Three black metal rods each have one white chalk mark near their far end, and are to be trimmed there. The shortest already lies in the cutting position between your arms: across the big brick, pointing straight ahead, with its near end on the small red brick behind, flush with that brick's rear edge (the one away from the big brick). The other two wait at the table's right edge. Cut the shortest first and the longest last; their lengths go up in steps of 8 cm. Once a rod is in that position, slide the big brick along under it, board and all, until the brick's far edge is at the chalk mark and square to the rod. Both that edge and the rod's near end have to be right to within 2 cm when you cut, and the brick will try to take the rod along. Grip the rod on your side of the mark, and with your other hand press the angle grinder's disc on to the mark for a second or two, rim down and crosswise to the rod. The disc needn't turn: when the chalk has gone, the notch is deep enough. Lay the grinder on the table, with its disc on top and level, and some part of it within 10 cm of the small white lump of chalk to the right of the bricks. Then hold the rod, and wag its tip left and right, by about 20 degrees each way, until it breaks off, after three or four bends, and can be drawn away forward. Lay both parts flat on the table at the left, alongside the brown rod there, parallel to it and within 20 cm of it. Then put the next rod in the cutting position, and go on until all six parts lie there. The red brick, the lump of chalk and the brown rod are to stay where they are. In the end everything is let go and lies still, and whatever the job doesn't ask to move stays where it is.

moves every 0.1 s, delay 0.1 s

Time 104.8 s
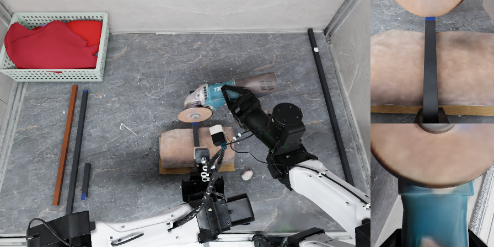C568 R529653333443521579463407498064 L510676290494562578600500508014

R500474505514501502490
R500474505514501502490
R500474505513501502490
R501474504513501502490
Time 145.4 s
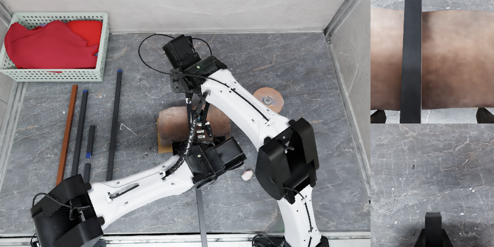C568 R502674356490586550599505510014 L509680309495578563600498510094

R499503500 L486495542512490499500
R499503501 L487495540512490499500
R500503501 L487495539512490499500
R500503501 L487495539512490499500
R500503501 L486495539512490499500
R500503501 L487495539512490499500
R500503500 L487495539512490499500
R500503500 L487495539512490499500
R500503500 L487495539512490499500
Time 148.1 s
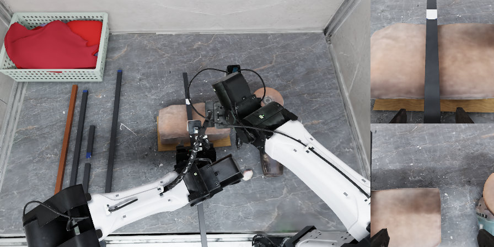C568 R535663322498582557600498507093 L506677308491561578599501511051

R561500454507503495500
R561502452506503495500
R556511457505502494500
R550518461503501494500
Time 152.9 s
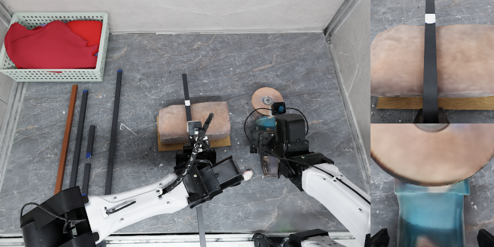C568 R566690317503580559600495502093 L505677307490562578599503510014

R500503503500500500460
R500502503500500500460
R502502503501501499460
R502502503501501499460
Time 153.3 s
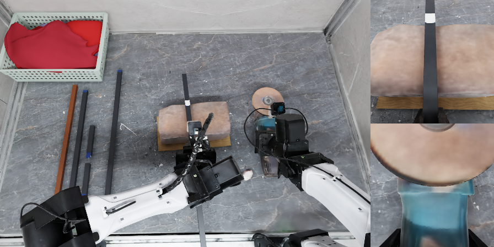C568 R565690317502581559600496503064 L505677307491562578599503510014

R502502503501501499460
R502502502
R502502503
R502494503
R502485503
R502471503
R502457503
R502444504
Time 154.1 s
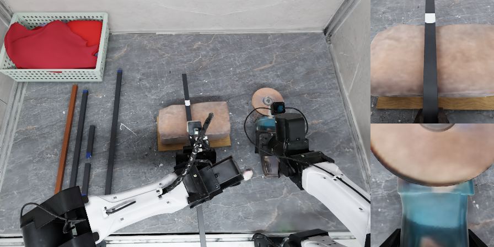C568 R566689315502584555600495503064 L505677307491562578599503510014

R502432508506501499490
R501426517511501500490
R499421527517501501490
R498424537523501501490
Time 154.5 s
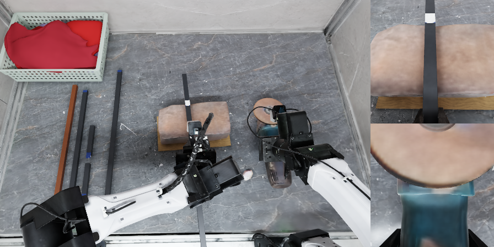C568 R567686306504592538600493505064 L505677307491562578599503510014

R497427544527501502490
R497433545529501502490
R497436544528501502490
R497437544528501502490 L498500500
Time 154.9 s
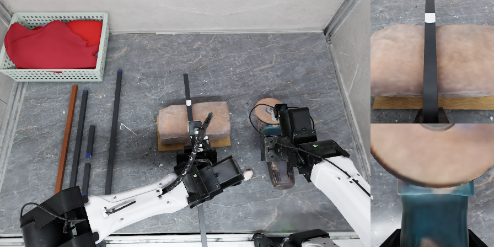C568 R567684306504593538600493505064 L506677307492562578600501509014

R497437544528501502490 L498500500
R497439544528501502490 L498500500
R498446541525501501490 L498500499
R499460533520501501490 L498500499
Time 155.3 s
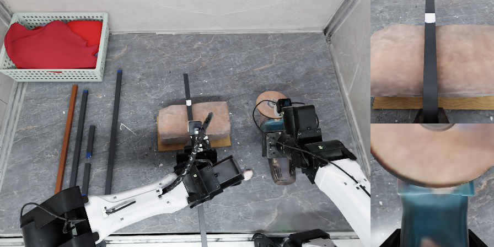C568 R566675310503588548600495504064 L506677307492562578600501509014

R500475526515501500490 L498500500
R500486518510501500490 L498500500
R499492513507501500490 L498500500
R499493512506500500490
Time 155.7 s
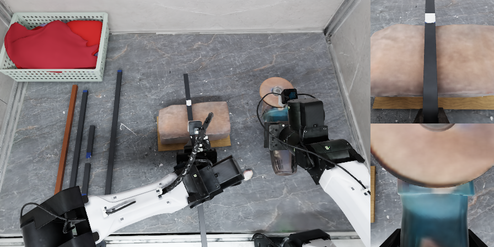C568 R566670314504584554600494503064 L506677307492562578600501509014

R499493511506500501490
R499494510505500501490
R498495509504500501490
R498495508504500501490
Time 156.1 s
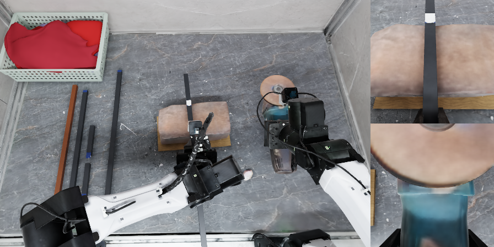C568 R566670315504583556600494503064 L506677307492562578600501509014

R498496508504500501490
R495487512508494494490
R492478517513488488490
R490467522518482481490
R487458526523478477490
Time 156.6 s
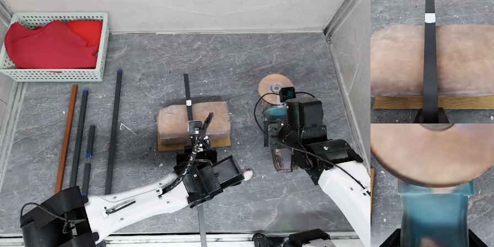C568 R565668316506581559598485511064 L506677307492562578600501509014

R486451528526476475490
R488447529528476474490
R489447529529476473490
R490448528529476473490
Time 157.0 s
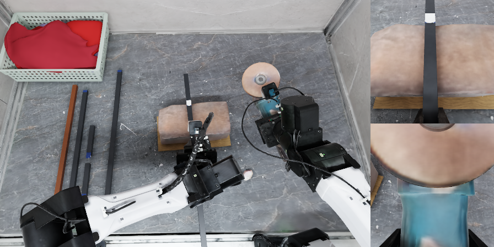C568 R561658322504568573586460532064 L506677307492562578600502509014

R489447528530476473490
R487446527531475473490
R484443528532474474490
R480439529533473475490
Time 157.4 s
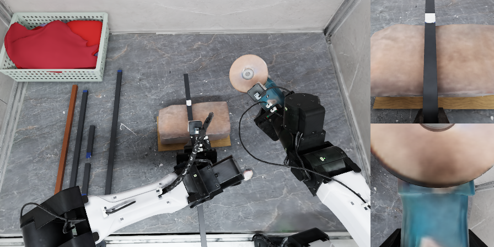C568 R559651328501555583560433544064 L506677307492562578600502509014

R476437531534471477490
R474436533536470478490
R472439535536470478490
R469442536536469478490
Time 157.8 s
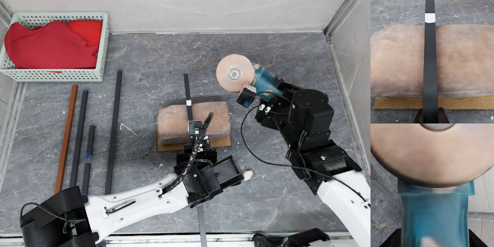C568 R555643334489543590529415544064 L506677307492562578600502509014

R467445536537468478490
R464441535538466479490
R460436536541464479490
R457430537544463480490
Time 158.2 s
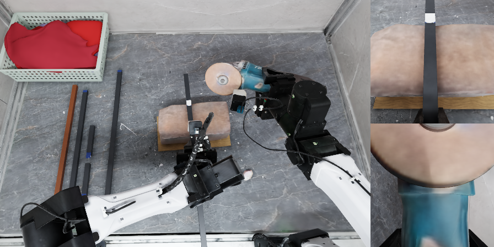C568 R550648342474540588496409541064 L506677307492562578600502509014

R454426534546462481490
R452426529547461481490
R444433519543467486490
R437443510538472491490
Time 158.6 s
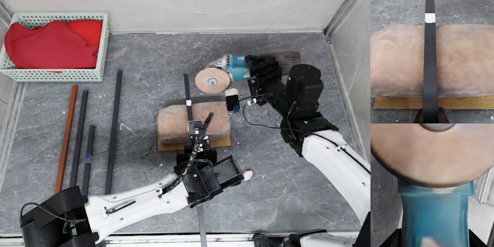C568 R541646352456532584468407518064 L506677307492562578600502509014

R440451500532479497490
R442457492527483501490
R459455493524487504490
R477451497523492506490
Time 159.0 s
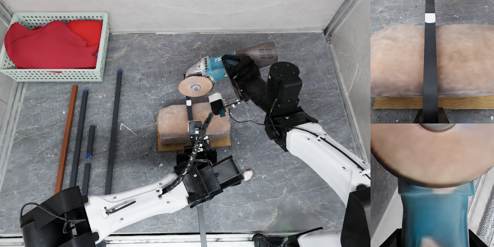C568 R526648351446529579459409505064 L506677307492562578600502509014

R489450500522495508490
R496453502520496508490
R495454501519496508490
R493456500518495508490
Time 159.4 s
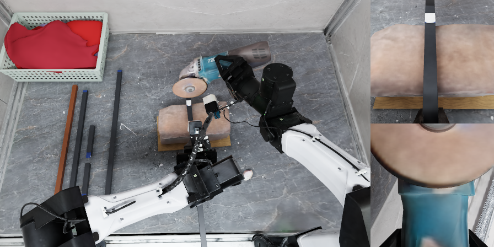C568 R525646351446527580459409503064 L506677307492562578600502509014

R492456499518494507490
R491456499518494507490
R492456500518495507490
R494457501519497507490
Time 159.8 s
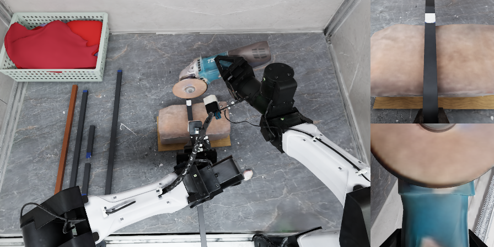C568 R524646350443526578460408502064 L506677307492562578600502509014

R496457503519499506490
R498457504519500506490
R500458505519501505490
R500458505519501505490
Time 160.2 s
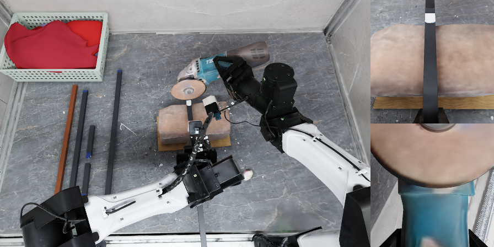C568 R524646350441526577461408502064 L506677307492562578600502509014

R501462503519501505490
R502466502519501505490
R503469501519501505490
R503469501519500505490
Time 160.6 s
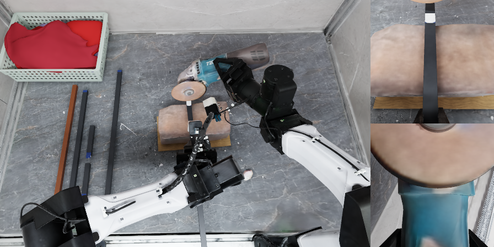C568 R524649349441527576461408502064 L506677307492562578600502509014

R502468504520500505490
R501467506521500505490
R500467507522500505490
R499470508521500505490
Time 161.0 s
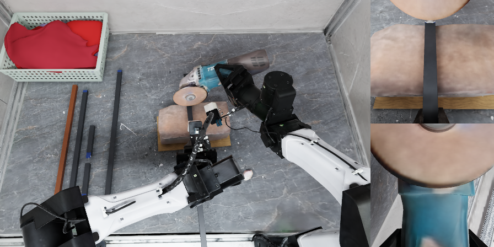C568 R525651348442526577461408502064 L506677307492562578600502509014

R498475508520500505490
R498481509518500505490
R498486509517500504490
R498490509516500504490
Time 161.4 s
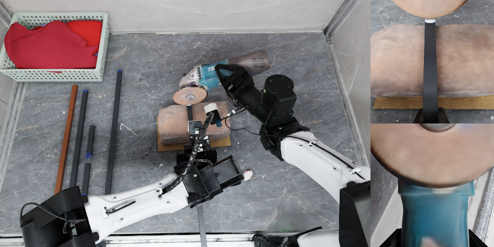C568 R525651348441522578462407498064 L506677307492562578600502509014

R499487508515500504490
R499481508516500504490
R499480508515501503490
R499481508515501503490
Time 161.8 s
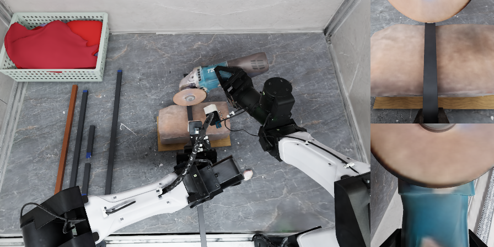C568 R525653348441521578463407498064 L506677307492562578600502509014

R499481508515501503490
R500481508515501503490
R500480507514501502490
R501479506514501502490
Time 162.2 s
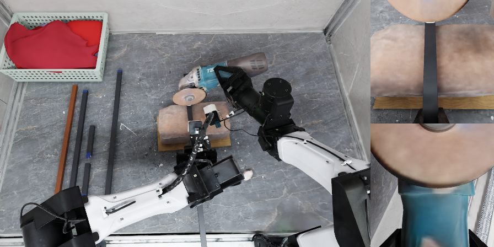C568 R524653348440520577465407497064 L506677307492562578600502509014

R501478506514502501490
R501477506514502501490
R501477505514502501490
R502477505513502501490
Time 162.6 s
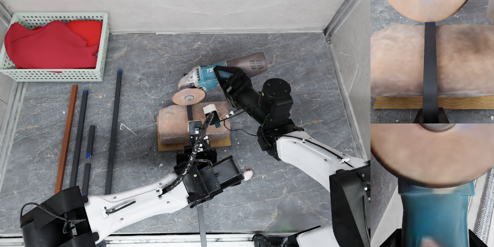C568 R524654348439519577465406496064 L506677307492562578600502509014

R502477505513502501490
R502477505513502501490
R502477505513502501490
R502477505512502501490
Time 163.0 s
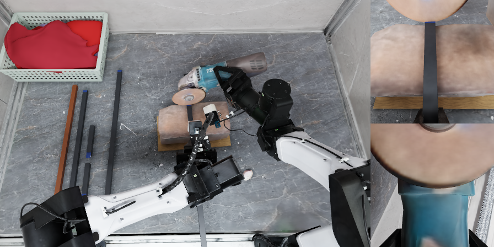C568 R524653348439518577465406495064 L506677307492562578600502509014

R502477505512502501490
R502477505512502501490
R502466505512502502490
R502455505511502502490
